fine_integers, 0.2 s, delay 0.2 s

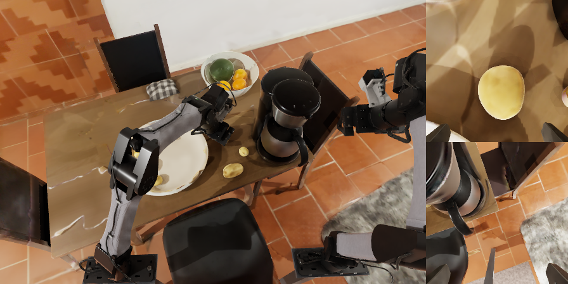R 274 -353 310, 48 0 -88, 1 -100 0, 92. L 431 7 76, 32 -23 -92, -58 -81 0, 88. Camera -127 29 848, 56 -1 -83, -3 -100 -1
27434,-35332,30966,30418,157,7848,9200,43065,661,7550,28238,-9030,5727,8816

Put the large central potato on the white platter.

27444,-35329,30982,30414,157,7863,9200,44816,-1132,3231,28197,-9052,5678,8942
